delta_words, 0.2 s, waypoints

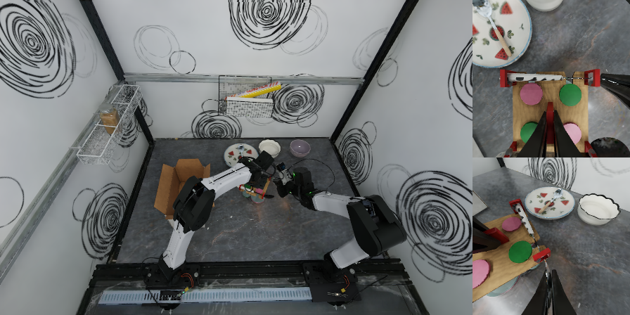R 208 795 516, -47 58 66, 81 -1 58, 6. L 108 782 505, 16 90 40, 92 1 -39, 9. Camera 884, 2 77 64, 100 -2 0

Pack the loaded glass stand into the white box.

R left 8 up 5 away 4 tipleft 1 close 6 L right 2 up 1 near 2 cw 1 close 9
